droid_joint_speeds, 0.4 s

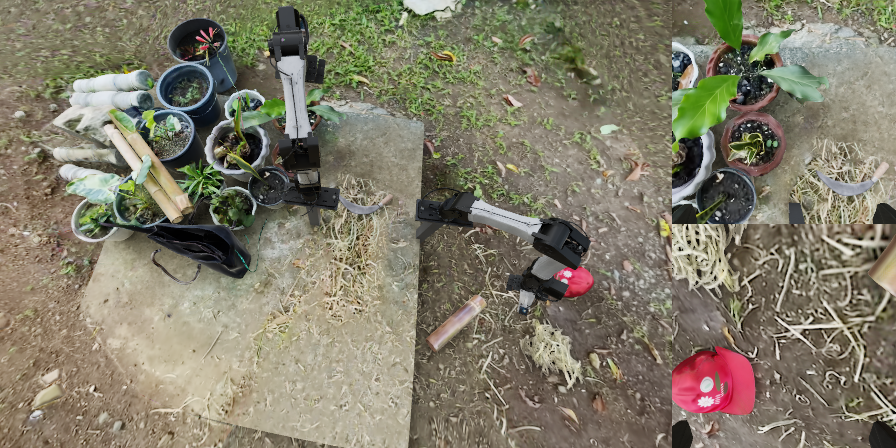R joints -119 151 75 10 -1 77, -220 -656 291, -17 -35 -92, 24 89 -38, 94. L joints 14 76 97 -83 7 12, 274 296 800, 47 -1 -88, -1 -100 0, 95. Camera -410 110 1578, 28 3 -96, 13 -99 1

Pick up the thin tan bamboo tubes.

[0.19, -0.21, -0.03, -0.12, -0.03, -0.03, 0.00, 0.00, 0.00, 0.00, 0.00, 0.00, 0.00, 0.00]
